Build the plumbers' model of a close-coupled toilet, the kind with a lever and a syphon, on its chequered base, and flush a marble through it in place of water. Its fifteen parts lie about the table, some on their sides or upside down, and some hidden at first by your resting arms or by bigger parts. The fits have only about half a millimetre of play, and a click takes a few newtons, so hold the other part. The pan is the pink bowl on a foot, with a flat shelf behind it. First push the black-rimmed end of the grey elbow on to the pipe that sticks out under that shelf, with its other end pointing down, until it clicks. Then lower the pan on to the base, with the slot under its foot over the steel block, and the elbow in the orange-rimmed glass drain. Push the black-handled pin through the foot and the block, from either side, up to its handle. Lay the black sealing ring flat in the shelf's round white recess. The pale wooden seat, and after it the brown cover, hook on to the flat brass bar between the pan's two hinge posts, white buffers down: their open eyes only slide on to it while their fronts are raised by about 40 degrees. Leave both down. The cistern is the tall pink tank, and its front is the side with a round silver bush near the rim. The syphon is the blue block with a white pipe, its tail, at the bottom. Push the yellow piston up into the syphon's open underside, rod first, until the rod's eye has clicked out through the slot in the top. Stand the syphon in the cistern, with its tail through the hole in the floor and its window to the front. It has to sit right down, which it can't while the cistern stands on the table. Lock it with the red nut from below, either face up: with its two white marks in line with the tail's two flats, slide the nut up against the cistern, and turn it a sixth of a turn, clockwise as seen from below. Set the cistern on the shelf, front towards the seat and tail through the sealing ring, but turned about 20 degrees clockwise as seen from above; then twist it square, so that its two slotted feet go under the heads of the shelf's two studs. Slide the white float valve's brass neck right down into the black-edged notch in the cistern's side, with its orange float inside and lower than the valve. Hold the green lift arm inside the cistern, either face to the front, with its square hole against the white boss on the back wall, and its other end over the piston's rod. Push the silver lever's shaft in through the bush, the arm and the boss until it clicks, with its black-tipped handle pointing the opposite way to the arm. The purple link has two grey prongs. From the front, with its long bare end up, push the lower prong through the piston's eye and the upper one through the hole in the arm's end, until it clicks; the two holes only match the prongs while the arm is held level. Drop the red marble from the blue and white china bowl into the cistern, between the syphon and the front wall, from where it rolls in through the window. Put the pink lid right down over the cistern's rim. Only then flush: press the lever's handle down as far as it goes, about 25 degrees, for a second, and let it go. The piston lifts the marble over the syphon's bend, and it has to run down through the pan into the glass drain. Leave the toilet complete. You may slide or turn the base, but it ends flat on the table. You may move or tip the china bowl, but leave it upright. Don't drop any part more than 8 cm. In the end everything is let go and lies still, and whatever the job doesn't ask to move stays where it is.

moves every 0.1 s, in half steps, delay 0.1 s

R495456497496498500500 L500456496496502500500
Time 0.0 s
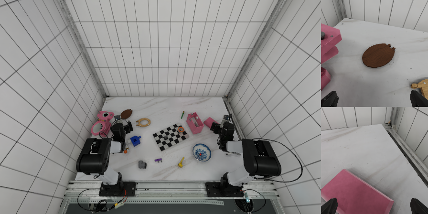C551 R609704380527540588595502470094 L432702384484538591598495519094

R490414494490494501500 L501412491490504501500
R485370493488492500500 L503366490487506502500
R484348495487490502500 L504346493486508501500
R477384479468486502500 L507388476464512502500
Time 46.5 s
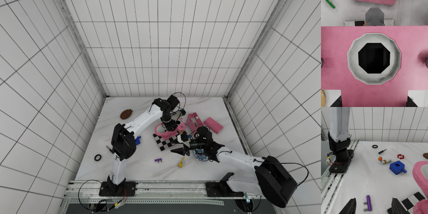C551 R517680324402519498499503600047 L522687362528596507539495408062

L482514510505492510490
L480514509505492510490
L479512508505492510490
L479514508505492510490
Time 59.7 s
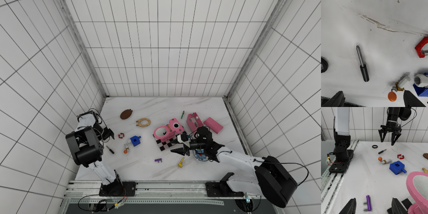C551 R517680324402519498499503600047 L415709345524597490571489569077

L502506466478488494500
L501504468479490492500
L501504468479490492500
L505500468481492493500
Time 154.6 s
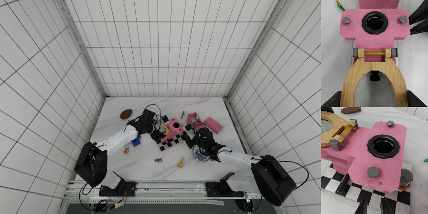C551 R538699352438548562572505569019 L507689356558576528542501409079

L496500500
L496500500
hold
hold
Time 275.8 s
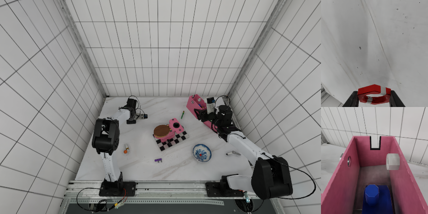C551 R562664383452527584588517545063 L448713398487590542505543410040

R492356498511486516490 L568440590543488467490
R493358496511486516490 L570436589543488467490
R492362498510486515490 L571434587542490465490
R491368499510486515490 L574428586542490465490
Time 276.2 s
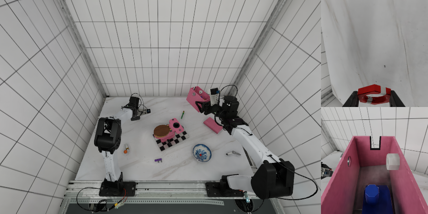C551 R560647384446524581584521550063 L456710407494584554516554417040

R490376501505484515490 L575426585543492463490
R491384499503484514490 L574424582542492462490
R494384499503486514490 L576420579543494460490
R493380496505486515490 L578416577541494459490
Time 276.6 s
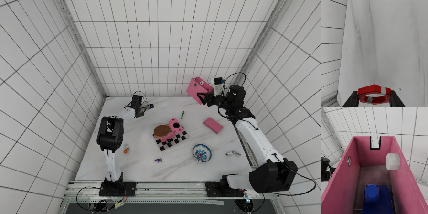C551 R559631386440520577580525555063 L464705415501576564526562426040

R491382495505486515490 L578412572541496459490
R491380495505484515490 L580408569541496459490
R492382493503484514490 L580408564539498458490
R495386492503484514490 L580406562539498458490
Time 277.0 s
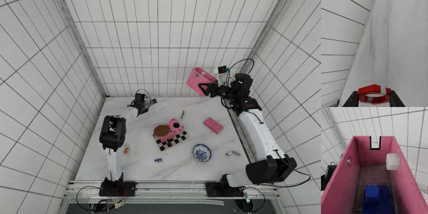C551 R558616388435517574575529560063 L472699423510567573537566435040

R493388491502484513490 L581404560540500456490
R493390489502484513490 L581400556538500455490
R493394489499484513490 L581400551538502455490
R497430486498488511490 L583392548539504454490
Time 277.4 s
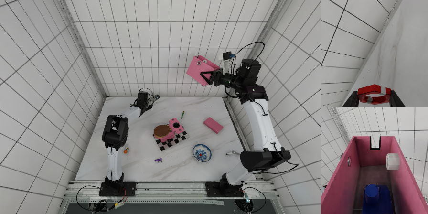C551 R556599389429513569569531565063 L481693428518557580548566442040

R500462484498492508490 L584392543538504453490
R503490483495496504490 L577394539537504454490
R503488488 L560406532532504463490
R505480491 L553412525529504466490
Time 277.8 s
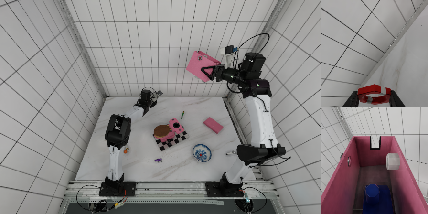C551 R556595389426513566566535566063 L490685433526545585558563449040

R505474491507500504490 L548416522527504470490
R504474493509500505490 L549416520526506472490
R501478494508500502490 L549418520525506473490
R500478493509500501490 L545422518524506475490
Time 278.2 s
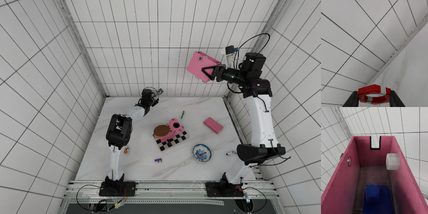C551 R556595388426513566566537566063 L494681434530539587563561451040

R500482493509500501490 L542424516523506477490
R501484494507500500490 L538428514523506477490
R500486493 L538428514522504478490
R501492491 L538428514522504478490
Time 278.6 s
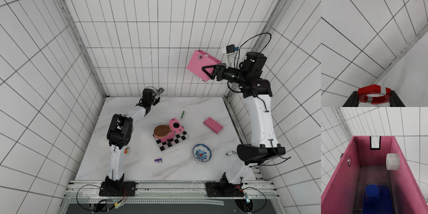C551 R556594389426511566565535567063 L496679435533534588566558453040

R502492492 L535432512520504482490
R502494492 L529436510519504484490
R501494494 L524440510518504485490
R500496496 L523440509517504487490
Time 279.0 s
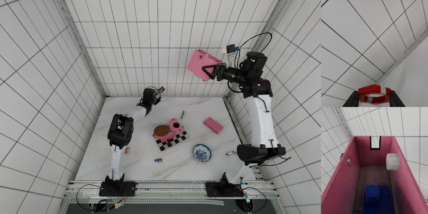C551 R556593388426511566565535567063 L498677436534532588567557453040

L523442509517504487490
L523442509517504487490
L521446508516502489490
L516464505512502491490
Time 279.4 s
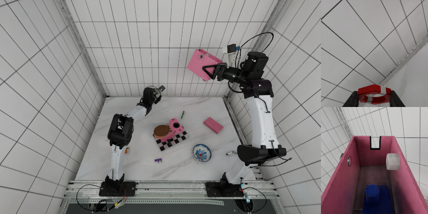C551 R556592388426510566565535567063 L499673436536528589569557455040

L508482502507502497490
hold
L497504501
L497506501
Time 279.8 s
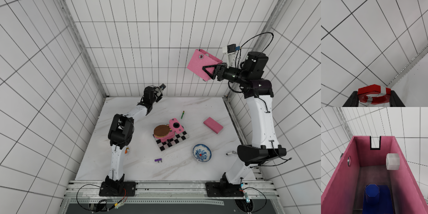C551 R556592388426510566565534567063 L501669437538522590570557457040

L496504500
L496504500
L497504501
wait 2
L523478500505504487490
L548454501512508472490
L568432499519512457490
L583416494523518451490
L584408485523520446490
L577404481523522446490
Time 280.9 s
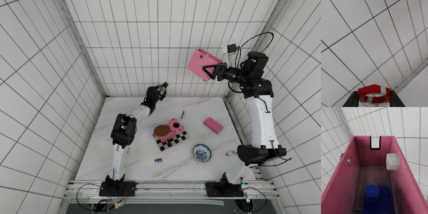C551 R556592388426510566565534567063 L511662437545509589576548456040

L569404474521522445490
L567404470520524447490
L566408465520526447490
L564412459519530449490
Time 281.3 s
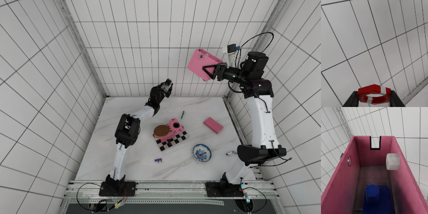C551 R556592388426510566565534568063 L522649434554488583581533452040

L561416453516532449490
L557420448515532451490
L554420441515534451490
L551422438516536454490
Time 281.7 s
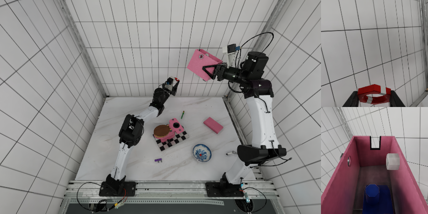C551 R556592388426510567565534567063 L532638428560468573580518443040

L546428434515538455490
L543432432515540455490
L539438428514540457490
L537442422513542459490
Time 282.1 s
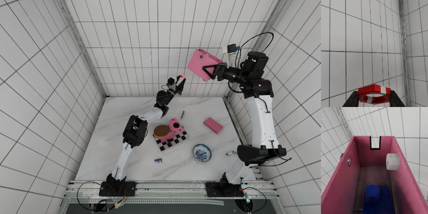C551 R556592388426510567565534567063 L539627418562448559572507431040

L533446417511544462490
L532448416513544463490
L525452415512546465490
L522460417512544468490
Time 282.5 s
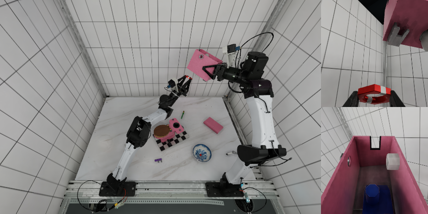C551 R556592388426510567565534567063 L544618406561432541557501418040

L516478442506534478490
L512484449506530483490
L511488458503528488490
L512490461503526488490
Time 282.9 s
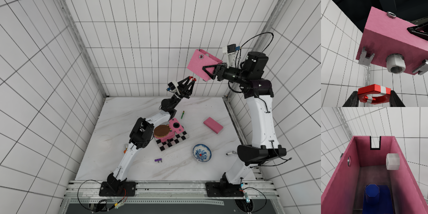C551 R556592388426510567565534567063 L546613395556422526542501409040

L514494464501524491490
L516500477499518495490
L519490488497514498490
L523474497496512500490
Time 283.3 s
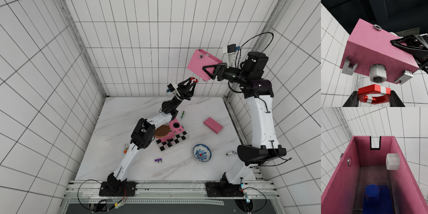C551 R556592388426510567565534567063 L546610389553417517533502406040

L521480503493508503490
L523496509490506505490
L525516517488504509490
L522518518488504509490
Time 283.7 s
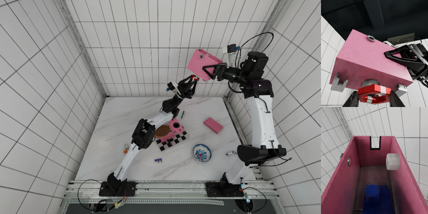C551 R556592388426510567565534567063 L546605386550414512531505405040

L522516518488504509490
L522516518488504509490
L520514514489504507490
L513512510492502505490
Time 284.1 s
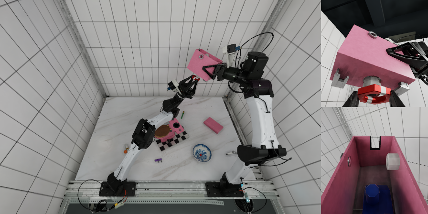C551 R556592388426510567565534567063 L547606388552416514529502404040

L509508505
L502504504
hold
L497498498
